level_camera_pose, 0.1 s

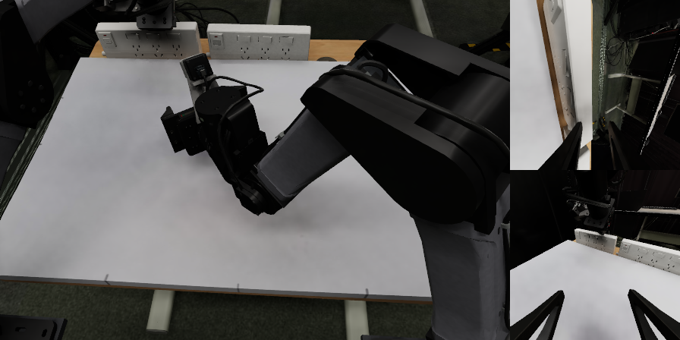R -113 455 457, -43 23 87, 90 -1 44, 91. L -204 456 710, -6 77 63, 2 -63 77, 37. Camera 552, -3 82 57, 100 4 0
R472614364457523587590499544091 L449614428494577563502437577037

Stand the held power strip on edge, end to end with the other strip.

R472614364457523587590499544092 L448620424493584555502445584034
